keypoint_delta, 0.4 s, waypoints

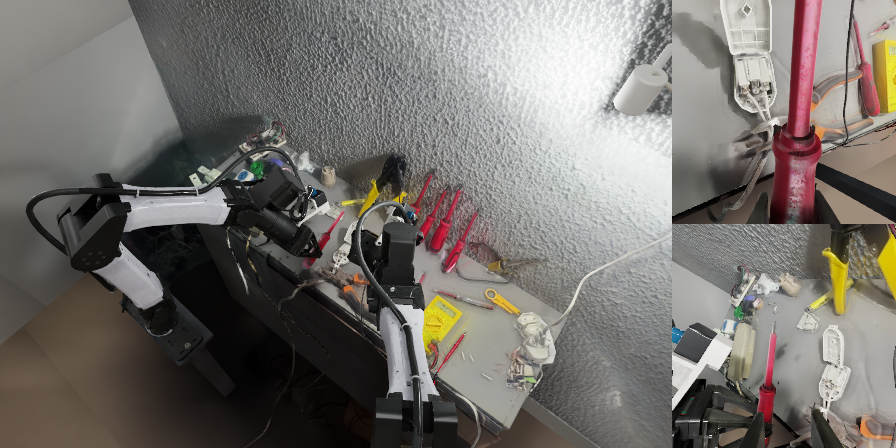R 53 799 480, -29 51 81, 79 61 -10, 26. L -50 880 492, 61 79 -8, 57 -51 -65, 23. Camera 986, 0 84 54, 100 0 0

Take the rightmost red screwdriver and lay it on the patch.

R563495446614533510630500478 L490487565385568524387531506
